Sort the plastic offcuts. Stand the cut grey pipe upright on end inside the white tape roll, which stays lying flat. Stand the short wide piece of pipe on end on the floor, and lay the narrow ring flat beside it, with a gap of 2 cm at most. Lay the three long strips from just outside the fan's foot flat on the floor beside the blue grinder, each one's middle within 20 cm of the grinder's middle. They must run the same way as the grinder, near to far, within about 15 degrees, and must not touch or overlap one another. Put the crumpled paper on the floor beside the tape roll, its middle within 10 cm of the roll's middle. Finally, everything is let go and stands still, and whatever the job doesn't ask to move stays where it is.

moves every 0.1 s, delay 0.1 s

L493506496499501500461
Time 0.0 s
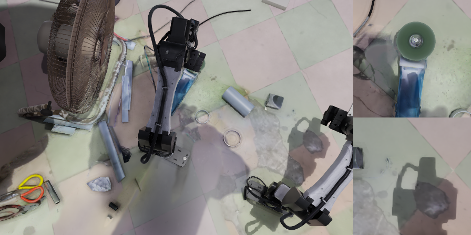C573 R630740322521587546591500458092 L507740381522588543591497458092

L486513493497501500461
L473526483496502498482
L464533474496504496500
L460539466499505493500
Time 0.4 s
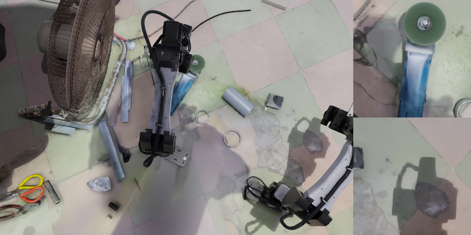C573 R630740322521587546591500458092 L499748377520591537592495462053

L462541465502506492500
L465543466506505492500
L467544468510503493500
L467546470512500495500
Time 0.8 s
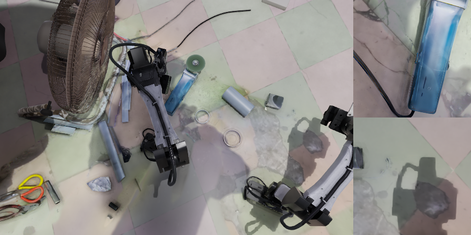C573 R630740322521587546591500458092 L482765364524591535595486471053

L467546473514498497500
L465546476515496500500
L463547477516494502500
L459545478518494504500
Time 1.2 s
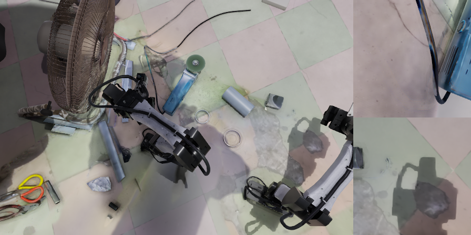C573 R630740322521587546591500458092 L467784352521587545598484486053

L457544478520494505500
L457541478521494508500
L459538477522494511500
L470525483519497513500
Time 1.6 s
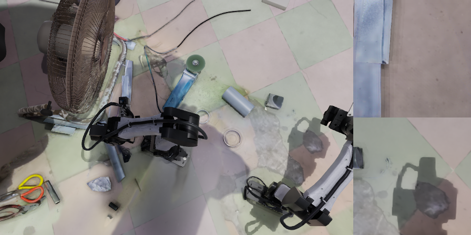C573 R630740322521587546591500458092 L451802342509579560599487502053

L480515490516499512500
L489503499512501511500
L494497503509502507500
L497494505507502505500
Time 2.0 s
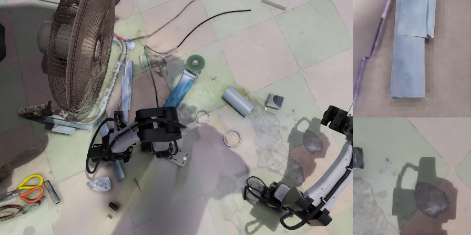C573 R630740322521587546591500458092 L444809337500573569600495506053

L497495504506501504500
L496495504505500504500
L497496504504500503500
L498497503504500501500
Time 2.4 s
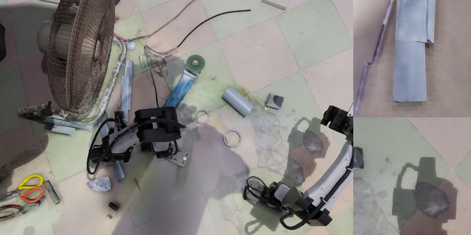C573 R630740322521587546591500458092 L444809337499570571600497504053

L499498502
hold
hold
hold
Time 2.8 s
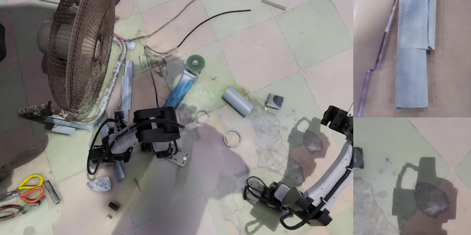C573 R630740322521587546591500458092 L444808338499568573600498504053

hold
hold
L499502503
L499503507
L500506517
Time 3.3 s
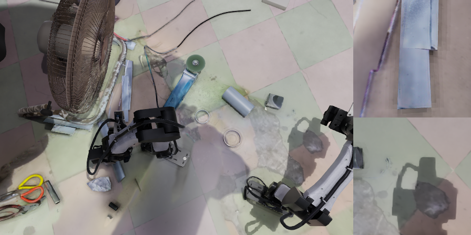C573 R630740322521587546591500458092 L443808338497568573600500504053

L503509526499500497500
L504510528500498495500
L505510527500496493500
L505511518500495492500
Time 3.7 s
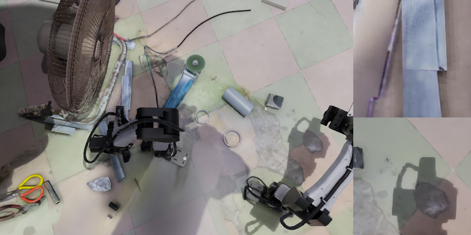C573 R630740322521587546591500458092 L441812345497569573600505500053

L506512511500495492500
L505511505500496493500
L506510502499498493500
L505506502499499495500
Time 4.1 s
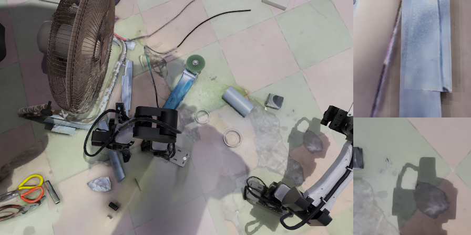C573 R630740322521587546591500458092 L442814349496568573600502503053

L504503502499499497500
L503502502
L503502501
L503502501499500498494
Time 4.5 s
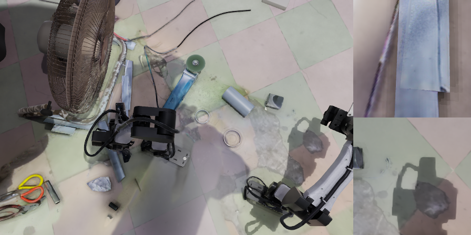C573 R630740322521587546591500458092 L442815349498568573600499504053

L503501500499500498494
L502501500499500499488
L502501499499500499488
L501501499499500499488
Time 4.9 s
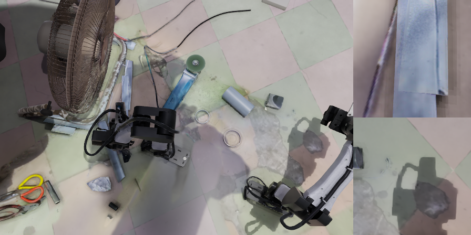C573 R630740322521587546591500458092 L443815349498568573600498504043

L501501499499500500488
L500501499499500500488
L500501499499500500488
L500501499499500500488
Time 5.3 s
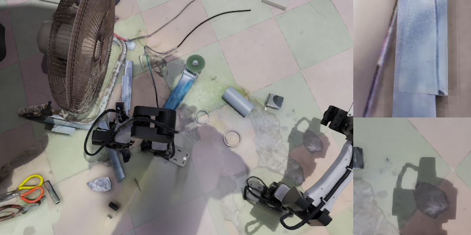C573 R630740322521587546591500458092 L443815349498568573600498504026

L500501499499500500494
L500496499499500500494
L500490500499500500494
L506484504499506502504
